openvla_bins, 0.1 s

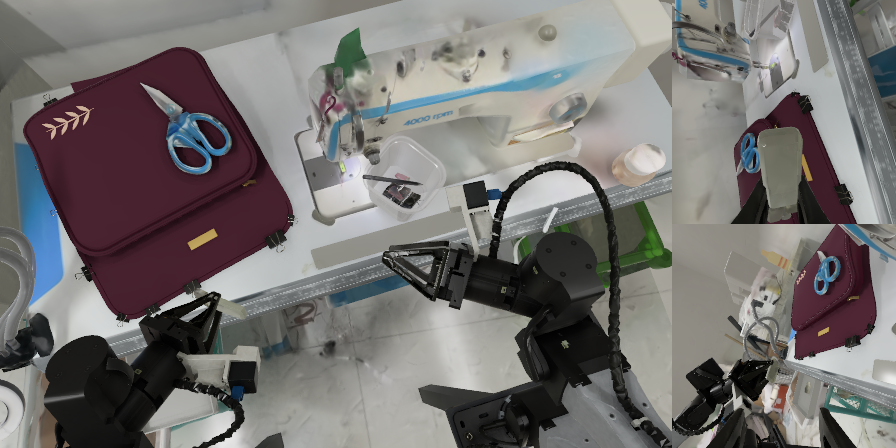R 74 40 566, -94 -25 23, 25 -8 96, 51. L -164 109 606, 41 -58 71, 0 77 63, 22. Camera 751, -1 -31 -95

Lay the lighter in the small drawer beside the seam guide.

133 126 129 133 136 129 144 122 138 131 115 123 122 24
